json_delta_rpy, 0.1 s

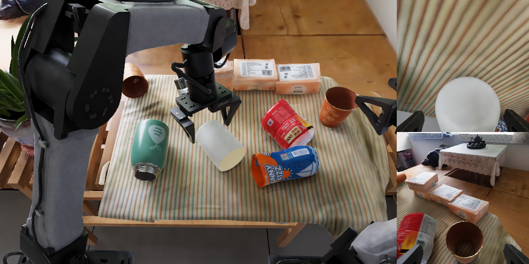R 311 -343 163, 83 50 -26, 52 -86 -1, 92. L 293 -12 60, -24 -14 -96, 55 -84 -2, 91. Camera -82 -7 562, 59 3 -81, 3 -100 -2

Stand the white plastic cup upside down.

{"right": {"grip": 0.99}, "left": {"position": {"x": -1.0, "y": -0.4, "z": -3.8}, "grip": 1.00}}
